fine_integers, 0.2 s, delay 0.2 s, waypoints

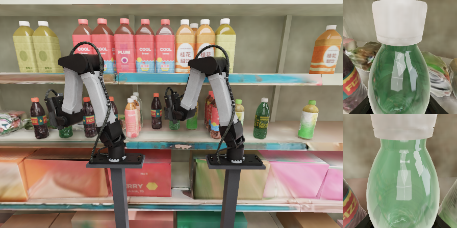R 371 3 106, 98 -2 -19, -2 -100 1, 63. L 247 566 117, 90 42 -16, 42 -91 -2, 63. Camera -654 8 391, 96 1 -28, 1 -100 0
37102,305,10571,24056,-106,19890,6273,24658,56607,11732,-21437,-4485,-18181,6277

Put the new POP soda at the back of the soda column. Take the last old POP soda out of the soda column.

37393,396,10693,23928,-264,20220,8616,24867,56238,10390,-21674,-4448,-18246,8556
